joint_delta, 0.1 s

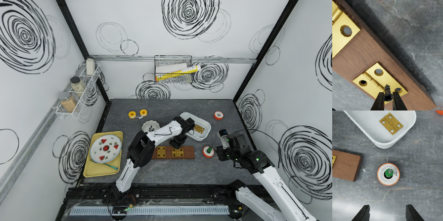R joints 22 44 50 -61 5 7, 199 -238 188, 56 14 -82, 24 -97 0, 45. L joints -50 125 107 -74 1 -100, 266 -12 76, -3 2 -100, 77 -63 -3, 12. Camera -122 74 900, 64 -2 -77, 0 -100 2

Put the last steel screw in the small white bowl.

R593559529501560608515 L550475502482499562499
